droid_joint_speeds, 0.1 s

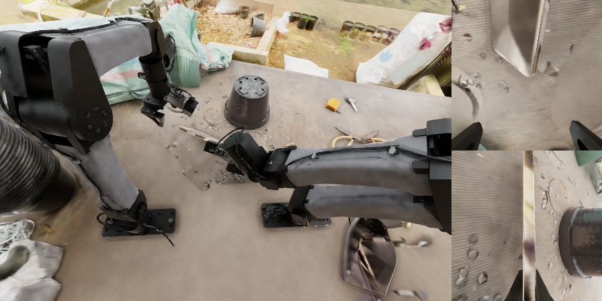R joints 56 64 16 2 28 -29, 210 -52 58, 73 24 -65, 68 -37 63, 8. L joints -13 104 89 -76 0 100, 323 164 115, -3 3 -100, -92 38 4, 91. Camera -97 0 560, 52 -5 -85, -5 -100 3

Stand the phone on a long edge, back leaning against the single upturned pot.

[-0.92, -0.15, 0.37, -0.66, -1.11, -0.36, 1.00, 0.35, 0.01, 0.22, -0.09, 0.06, 0.30, 0.00]
